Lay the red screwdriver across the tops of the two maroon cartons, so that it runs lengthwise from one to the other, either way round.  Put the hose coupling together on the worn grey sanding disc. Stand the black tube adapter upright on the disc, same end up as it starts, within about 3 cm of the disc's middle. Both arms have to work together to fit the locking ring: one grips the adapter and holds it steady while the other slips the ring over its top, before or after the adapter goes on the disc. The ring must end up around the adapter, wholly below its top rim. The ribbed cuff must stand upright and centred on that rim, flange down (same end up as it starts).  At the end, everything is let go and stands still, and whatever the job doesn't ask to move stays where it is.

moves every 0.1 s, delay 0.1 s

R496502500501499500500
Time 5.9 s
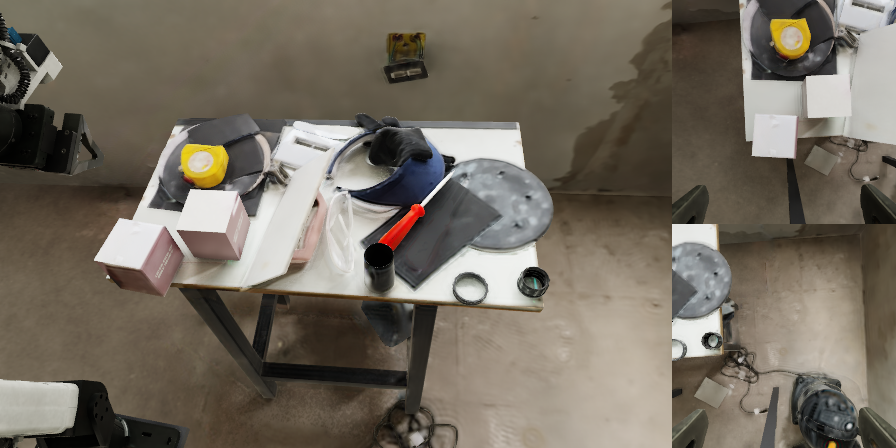C555 R604601315510586550598499481094 L405603351509588546598499483094

R492505501502498501500
R484509501504495501500
R477508502508493501500
R472505502511492501500
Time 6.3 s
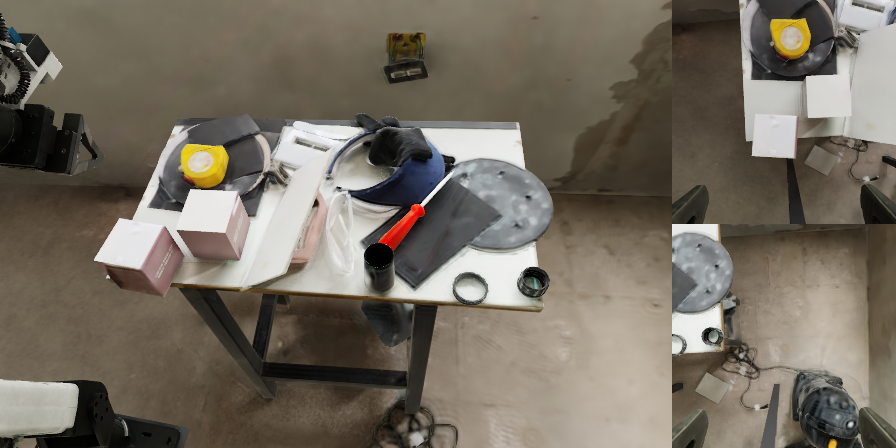C555 R602606315508588548599500484094 L405603351509588546598499483094

R469503504514492502500
R468504507514492503500
R467506508514492504500
R467506510515491505500
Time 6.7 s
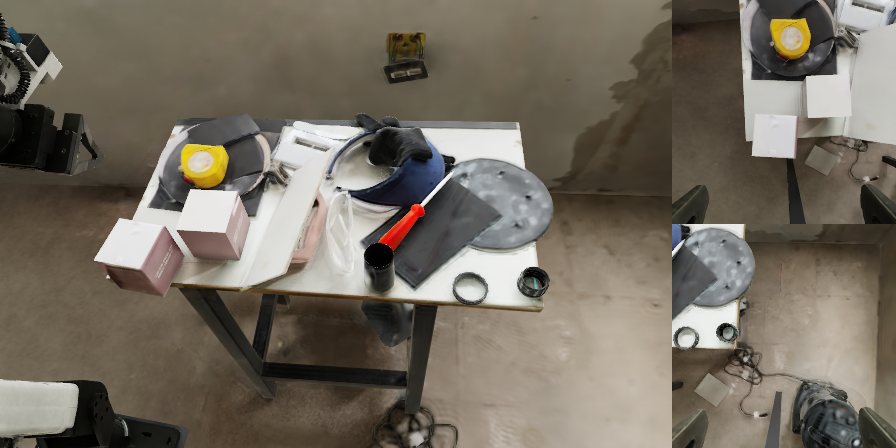C555 R593611314503584554600501493094 L405603351509588546598499483094

R466506510515491505500
R465505510516491505500
R464505510516491505500
R464505510516491506500
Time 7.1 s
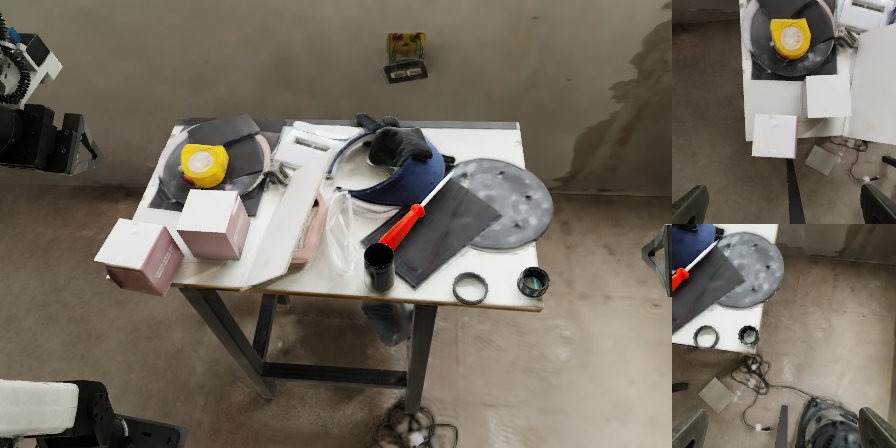C555 R583617315495579561600503504094 L405603351509588546598499483094

R464505510517491506500
R464504511517491506500
R464503511517491506500
R466501511517492506500
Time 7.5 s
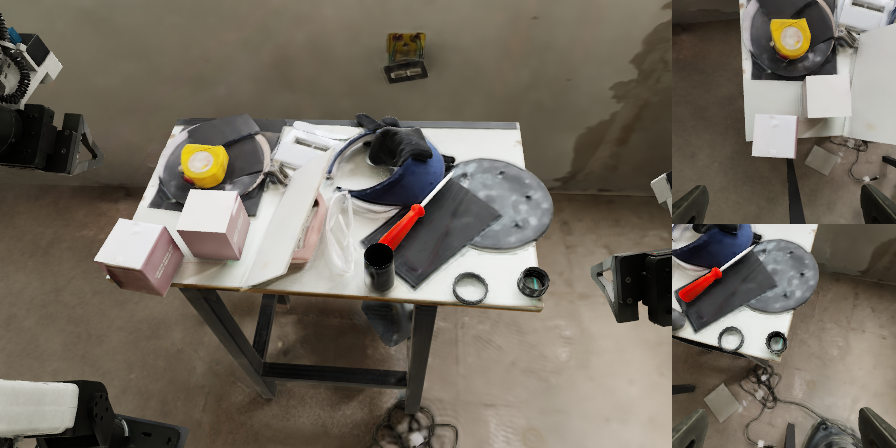C555 R571624315485573566599506516094 L405603351509588546598499483094

R468501511517493506500
R470500511516494506500
R472499512516494505500
R473498512516495505500
